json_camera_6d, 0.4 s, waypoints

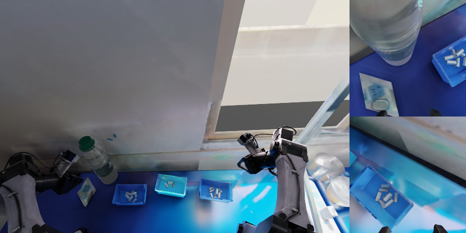R 290 195 721, -36 32 88, 85 -28 45, 39. L -404 255 701, 38 23 90, 86 27 -43, 39. Camera 892, -2 -70 -71
{"right": {"position": [0.290, 0.195, 0.721], "rotation": [-0.390, -0.905, 0.171, 0.848, -0.281, 0.450], "gripper": 0.039}, "left": {"position": [-0.404, 0.255, 0.701], "rotation": [0.341, -0.935, 0.094, 0.860, 0.270, -0.433], "gripper": 0.039}}

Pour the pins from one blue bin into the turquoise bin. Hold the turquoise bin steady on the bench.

{"right": {"position": [0.275, 0.217, 0.735], "rotation": [-0.502, -0.865, -0.005, 0.673, -0.394, 0.626], "gripper": 0.038}, "left": {"position": [-0.345, 0.285, 0.703], "rotation": [0.464, -0.877, -0.124, 0.687, 0.445, -0.574], "gripper": 0.038}}
